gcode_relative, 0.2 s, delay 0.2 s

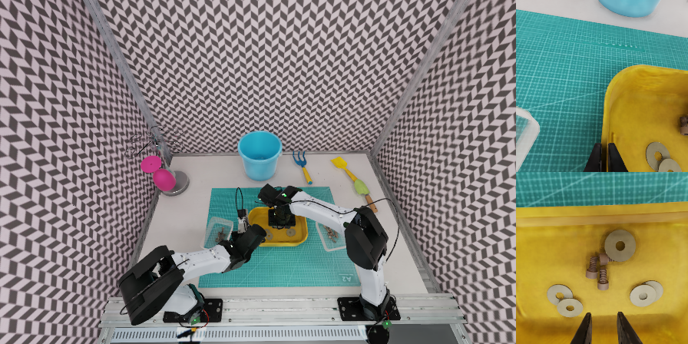R 289 -14 63, 11 1 -99, -2 -100 -1, 23. L 279 117 63, 78 -5 -62, 5 -99 15, 7. Camera -87 66 882, 63 1 -78, -1 -100 -2

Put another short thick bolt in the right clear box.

T1 G91 G1 X-0.2 Y-0.2 Z-6.0 A0.0 B-0.1 C0.0 S22.2
T2 G91 G1 X0.0 Y0.0 Z0.0 A0.0 B0.0 C0.0 S2.1
